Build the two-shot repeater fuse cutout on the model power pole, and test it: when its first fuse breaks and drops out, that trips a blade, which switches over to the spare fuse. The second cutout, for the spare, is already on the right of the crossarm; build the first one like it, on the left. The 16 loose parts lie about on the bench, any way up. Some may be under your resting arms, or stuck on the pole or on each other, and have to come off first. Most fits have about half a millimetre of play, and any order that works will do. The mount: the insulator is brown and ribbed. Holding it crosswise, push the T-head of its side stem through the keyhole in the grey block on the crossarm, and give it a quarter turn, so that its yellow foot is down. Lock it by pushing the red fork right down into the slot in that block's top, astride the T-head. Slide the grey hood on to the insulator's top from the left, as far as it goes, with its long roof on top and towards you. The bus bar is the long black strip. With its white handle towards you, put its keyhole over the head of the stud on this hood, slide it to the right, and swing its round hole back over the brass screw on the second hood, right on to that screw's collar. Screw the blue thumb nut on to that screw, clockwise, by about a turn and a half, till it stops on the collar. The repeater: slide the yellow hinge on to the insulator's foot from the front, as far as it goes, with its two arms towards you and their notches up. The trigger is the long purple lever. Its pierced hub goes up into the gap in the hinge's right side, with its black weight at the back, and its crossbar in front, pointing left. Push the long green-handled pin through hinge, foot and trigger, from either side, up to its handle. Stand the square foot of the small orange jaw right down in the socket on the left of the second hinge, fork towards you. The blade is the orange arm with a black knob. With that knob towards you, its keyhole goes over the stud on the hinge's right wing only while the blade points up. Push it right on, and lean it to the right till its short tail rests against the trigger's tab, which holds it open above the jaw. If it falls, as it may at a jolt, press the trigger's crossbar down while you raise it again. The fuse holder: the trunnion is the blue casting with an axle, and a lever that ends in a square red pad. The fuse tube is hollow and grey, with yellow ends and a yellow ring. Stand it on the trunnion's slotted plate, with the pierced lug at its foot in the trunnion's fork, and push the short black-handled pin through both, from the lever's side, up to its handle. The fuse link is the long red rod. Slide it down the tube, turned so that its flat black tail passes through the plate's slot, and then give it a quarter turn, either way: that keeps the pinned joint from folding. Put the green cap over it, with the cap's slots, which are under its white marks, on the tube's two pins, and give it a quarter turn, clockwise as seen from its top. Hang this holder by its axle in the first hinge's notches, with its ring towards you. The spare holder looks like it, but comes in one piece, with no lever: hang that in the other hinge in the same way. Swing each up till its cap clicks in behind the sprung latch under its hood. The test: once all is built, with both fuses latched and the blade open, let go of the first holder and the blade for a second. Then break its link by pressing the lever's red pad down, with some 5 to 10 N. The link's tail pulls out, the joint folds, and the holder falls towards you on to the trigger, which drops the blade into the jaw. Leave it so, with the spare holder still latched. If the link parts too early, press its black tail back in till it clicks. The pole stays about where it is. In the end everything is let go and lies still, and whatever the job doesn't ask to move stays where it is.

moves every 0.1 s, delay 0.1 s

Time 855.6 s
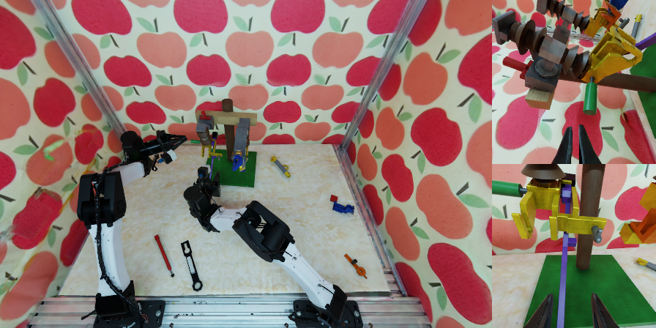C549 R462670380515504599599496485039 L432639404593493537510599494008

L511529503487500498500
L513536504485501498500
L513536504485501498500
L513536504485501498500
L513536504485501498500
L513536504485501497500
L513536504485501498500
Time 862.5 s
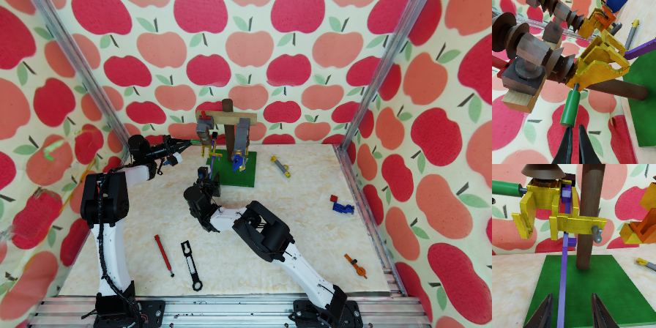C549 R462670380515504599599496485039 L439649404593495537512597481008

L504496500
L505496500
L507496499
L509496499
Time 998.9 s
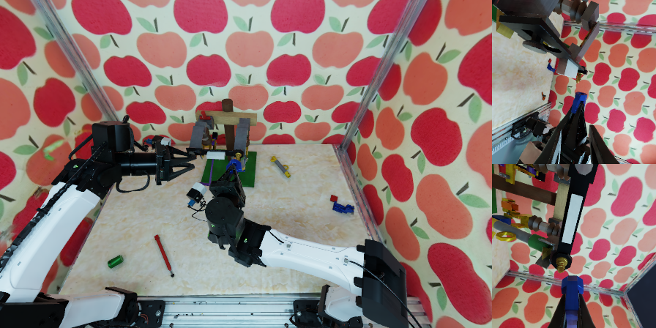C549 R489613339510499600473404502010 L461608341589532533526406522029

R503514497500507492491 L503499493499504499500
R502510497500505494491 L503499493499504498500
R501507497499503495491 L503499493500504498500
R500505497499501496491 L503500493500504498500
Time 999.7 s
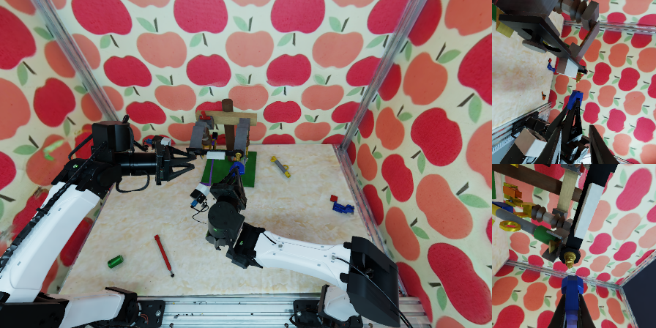C549 R490615339516498599468405503010 L461607341589533533526406522029

R497506497499500497491 L503500493499504498500
R497507498499500496491 L503500493499504498500
R497507498499500496491 L503500493499504499500
R497508498498499496491 L502500493499504499500
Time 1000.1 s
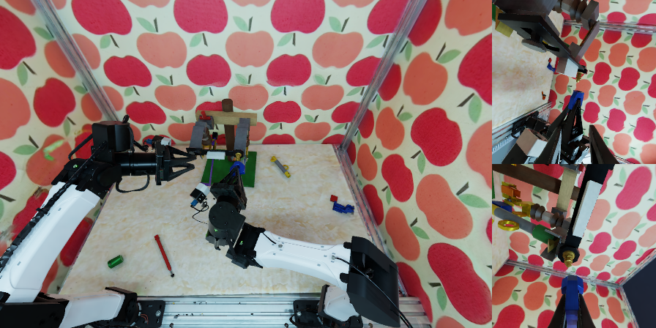C549 R491615338517497599469405503010 L461607341589532533526406522029

R497509498498499496491 L502500493499504499500
R496509498498499496491 L503500493500504498500
R497508498498499496491 L503500494500504498500
R497508498498499496491 L503500494499503498500
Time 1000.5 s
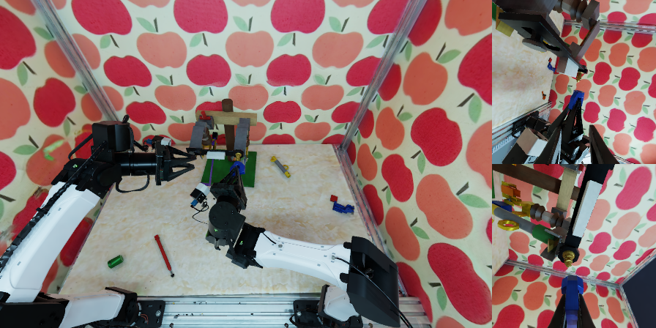C549 R491615338517497599469405503010 L461607341589533533527406522029

R497508498498499497491 L502500494500503498500
R497508498499499497491 L502500494500503498500
R497507498499499497491 L502500494500503498500
R497507498499499497491 L503500494499503498500
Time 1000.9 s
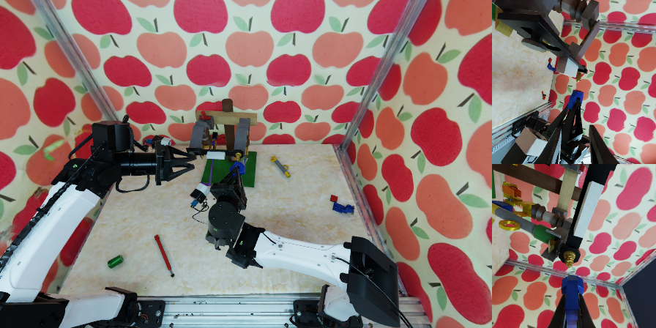C549 R491615338517498599469405503010 L461607341589533533527406522029

R497507498499500497491 L502500494499503498500
R497507498499499497491 L502501494499503499500
R497507498498499496491 L502501494499503499500
R496508498498499496491 L502501494499503499500
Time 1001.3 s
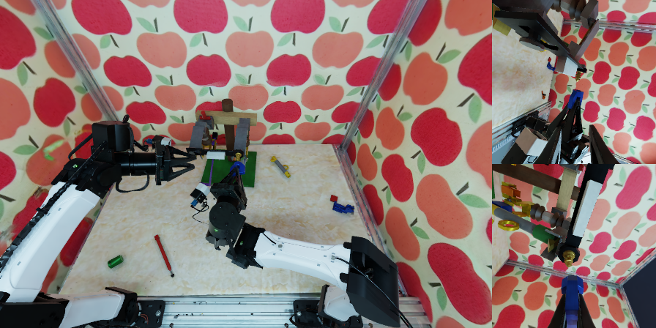C549 R491615338517497599469405503010 L462607340589532532526406521029

R496508498498499496491 L502501494499503499500
R497507498499499497491 L502501495
R497507498499499497491 L502501495
R497507498499499497491 L502501495
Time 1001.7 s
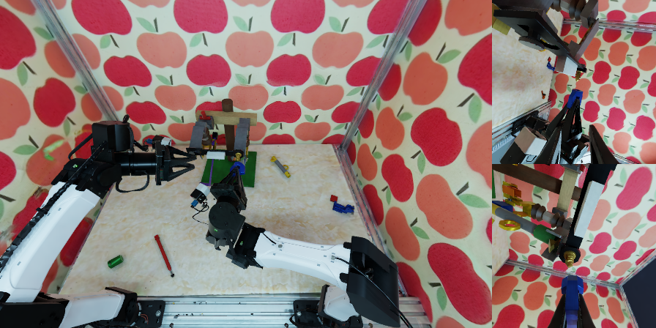C549 R491615338517497599469405503010 L462607340589532532526406521029

R496507498498499496491 L502501495
R496507498498499496491 L502501495
R497506498498500496491 L501501495
R497505498499500497491 L501502496
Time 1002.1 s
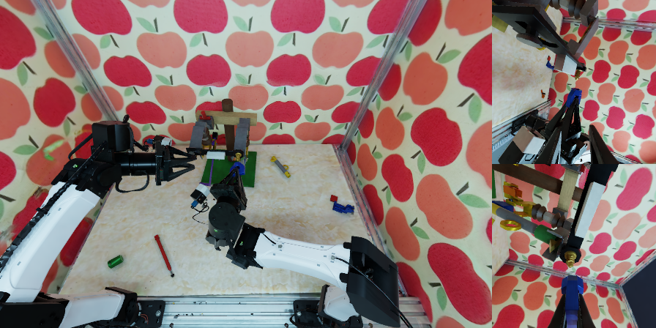C549 R491616338517498599468405503010 L462607340590531531526406521029

R497505498 L500502497
R497505498 L500502498
R497506499 L500503498
R497506499 L500503498
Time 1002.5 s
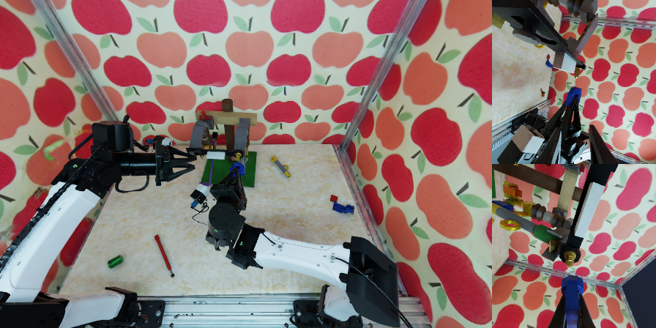C549 R491615338517497599468405503010 L462607340590531530526406521029

R497506499 L500502498
R498506499 L500503498
R498505498 L500503498
R498505499 L500503498
R498505499 L500502498
R498505499 L500503499
R498504499 L500503499
R498504499 L500502498
R498504499 L500502498
R498504499 L500502499
R498504499 L500502499
R499504499 L500502499
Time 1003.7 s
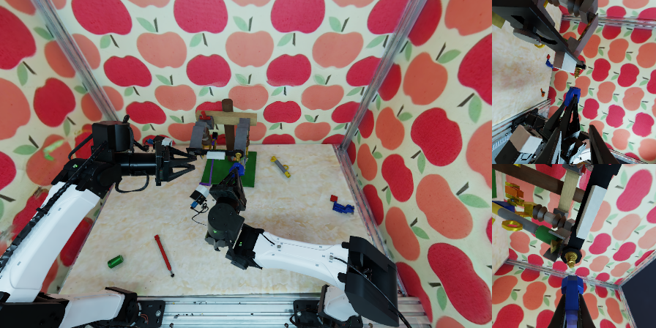C549 R490616338517498599467406503010 L462607339590531530526406521029

R500503499 L500502499
L500502499
L500502499
L500502499
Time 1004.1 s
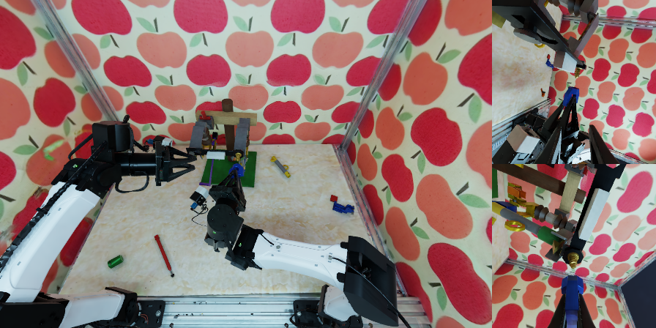C549 R490617338517498599466406504010 L462607339590531530526406521029

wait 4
R501499504498497500491
R502499507497494500491
R503498510497492501491
R505492510498492503491
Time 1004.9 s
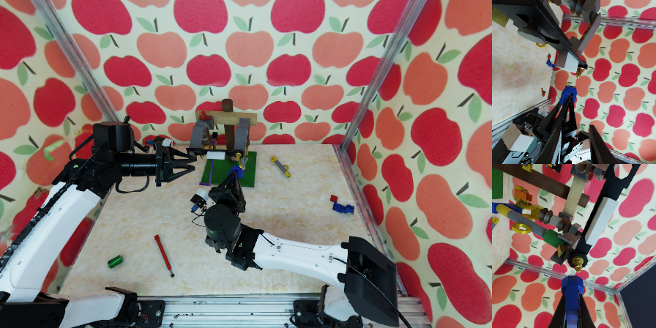C549 R489619339513501599462408505010 L462607339590532530526406522029

R506491510499494505491
R503492510499495504491
R502492509500496504491
R502490507500497504491
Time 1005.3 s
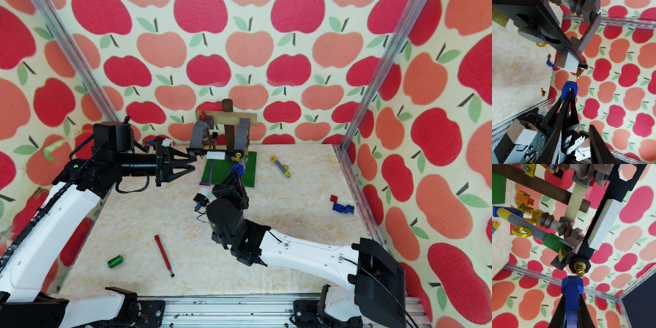C549 R490620341509503600462408506010 L462608339590532530526406522029

R503488505501498505491
R503487503501499505491
R504486503502499505491
R504485503502500505491
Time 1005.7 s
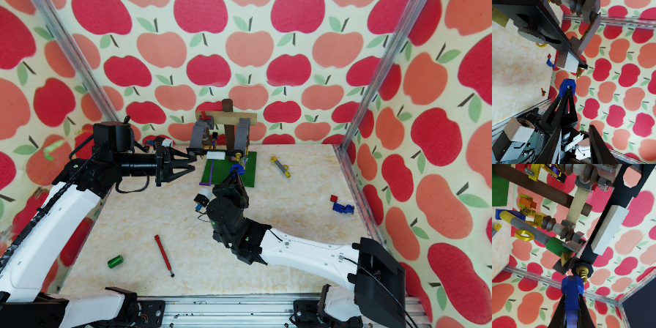C549 R490621342507504600461408506010 L462608339590532530526406522029

R504485503502500506491
R505485503502500506491
R505485503502500506491
R505485503502500505491
R504485503502500505491
R504485503502500505491
R505485503502500505491
R505485503502500505491
R504485503502500505491
R504485502502500505491
R504485502502500505491
R504485503502500505491
R504485503502500505491
R504485502502500505491
R504485502502500505491
R504485503502500505491
R504485503502500505491
R504485503502500505491
R504485502502500505491
R504485502502500505491
R504486502502500505491
R504486502502500505491
R504485502502500505491
R504485501502500505491
R503485501502500505491
R503485501502500505491
R503485501502500505491
R503486501502500505491
R504486501501500505491
R503488501501500505491
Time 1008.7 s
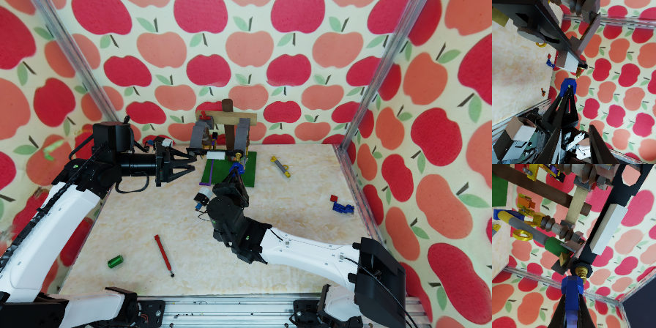C549 R490620342507503600463407506010 L462607339590532530526406522029

R503490501501500504491
R502492501501500503491
R503493501
R502493501
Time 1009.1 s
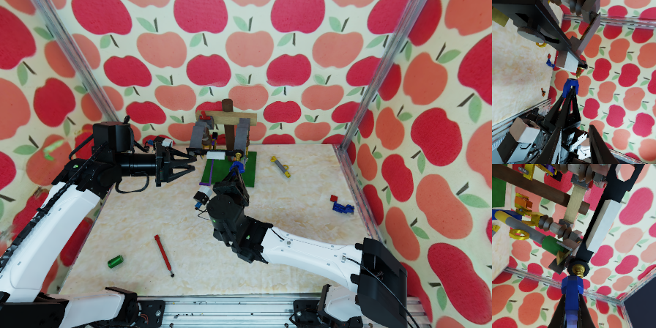C549 R490619342507503600464407506010 L462607339590532530526406522029

R502493501
R502493501
R502493501
R502493501
R502493501
R502494500
R501496500
hold
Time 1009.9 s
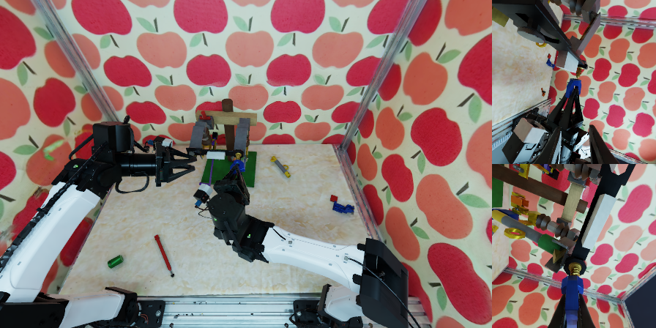C549 R491617342508503600466406505010 L462607339590532530526406522029

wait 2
R500500501
hold
R500500502
R500500502
R500501502
R500501502
R500501502
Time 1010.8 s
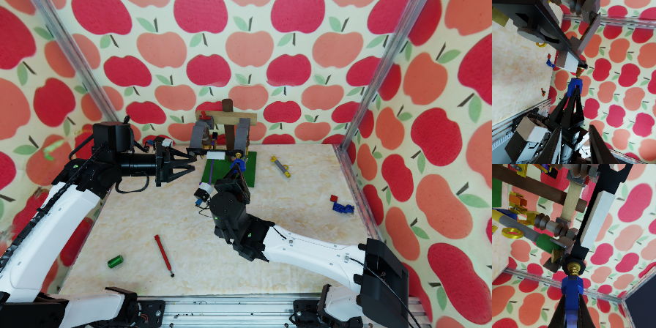C549 R491617343508503600466406505010 L462607339590532530526406522029

R499502502
R499502504
R499501505
R499501504
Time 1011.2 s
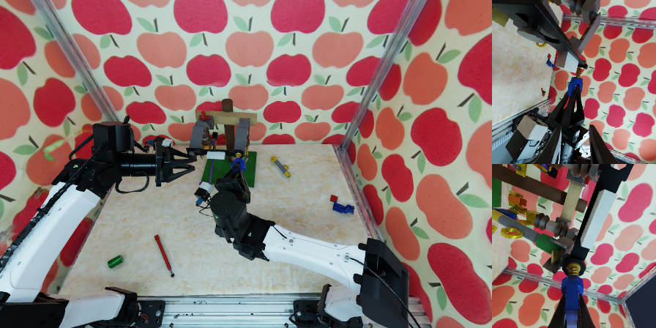C549 R491617344508503600466406505010 L462607339590532530526406522029

R498502502
R498504501
R498504501
R498504501
R498504501
R498504501
R498504501
R498504501
R498504501
R498504501
R498504501
R498503501
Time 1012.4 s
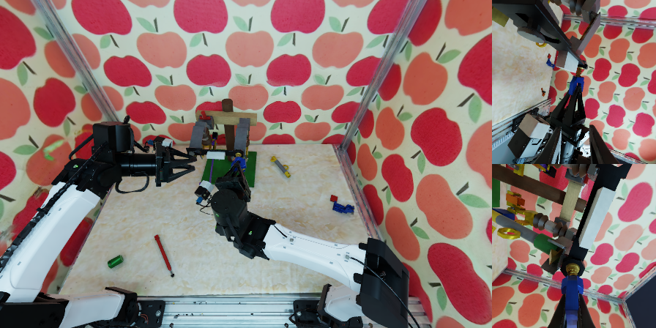C549 R491617344507503600466406505010 L462607339590532530526406522029

R499502501
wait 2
R500500502
R500501503
R500501505
R500501506
R500501506
R500501506
R500501506
R500501506
R500501506
R500501506
R500501506
R500501506
R500501506
R500501506
R500501506
R500501506
R500501506
R500501506503500522507
R500501506505500544500
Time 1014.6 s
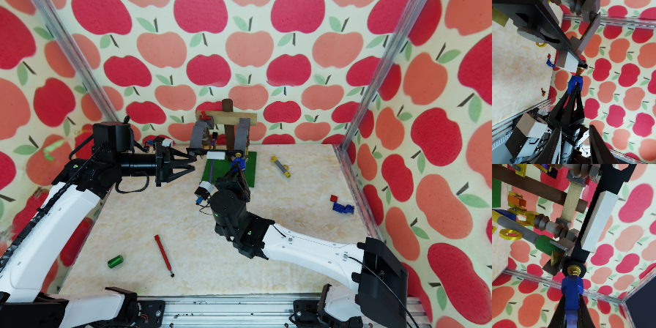C549 R491617344507503600469405505010 L462607339590532530526406522029

R500501506507500563500
R501502505507500572500
R500502502507500577500
R501502501507501579500
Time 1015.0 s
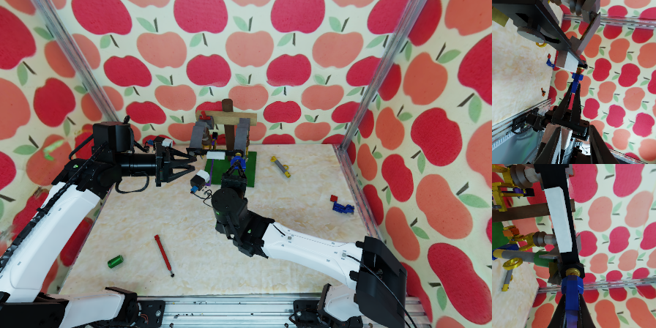C549 R490617346506501600531405499010 L462607339590532530526406522029

R501502501507501580500
R501502501507501580500
R501502501507501581500
R501502501507501581500
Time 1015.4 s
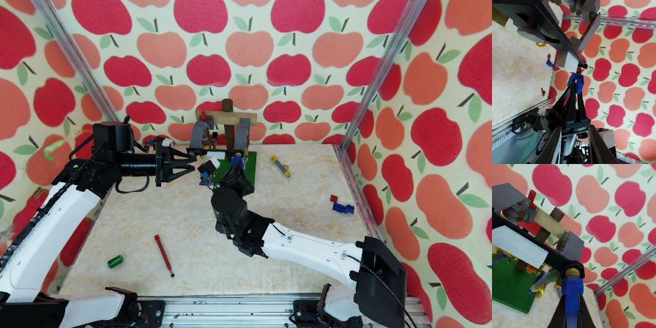C549 R490617346506499600588454494010 L462607339590532530526406522029

R501502501507501581500
R501502501508501585500
R502501500509501591507
R502501500511501601507
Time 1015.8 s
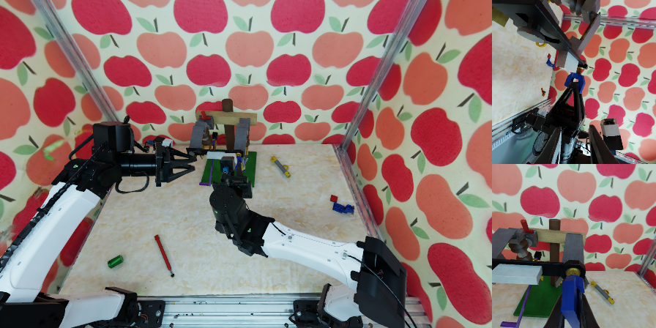C549 R489617346507500600600495493016 L462607339590532530526406522029

R502501500512502614507
R502501500514502626507
R502501500515502639507
R502501500516502652507
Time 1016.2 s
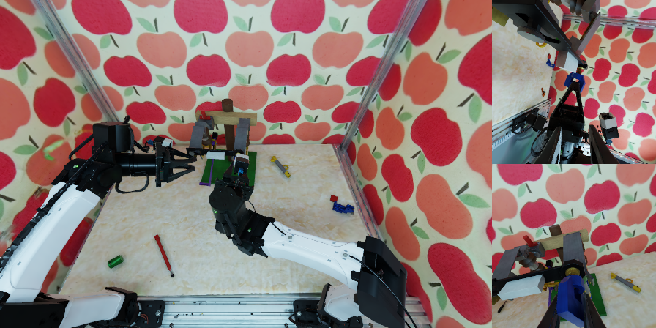C549 R489617346508500600595531493025 L462607339590532530526406522029

R502500500518502666507
R502501500519502679507
R502502501518502669507
R502503501517502660507
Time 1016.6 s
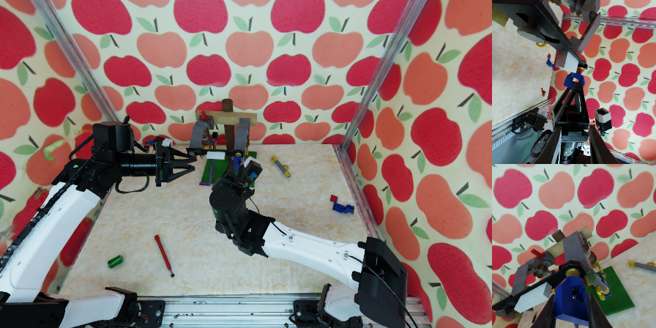C549 R489616346508500600579561494032 L462607339590532530526406522029

R501503501515502650507
R500505501514502638507
R499506502513501623507
R495508503512498604500
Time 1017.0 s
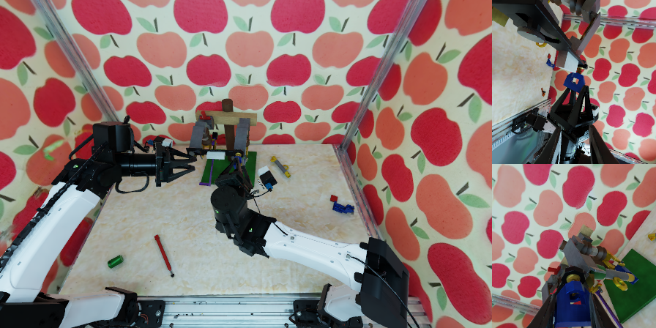C549 R492614346514499599537593496034 L462607339590532530526406522029

R487509502510494577494
R482508502507491551495
R477506502505488530494
R476505503503487517494
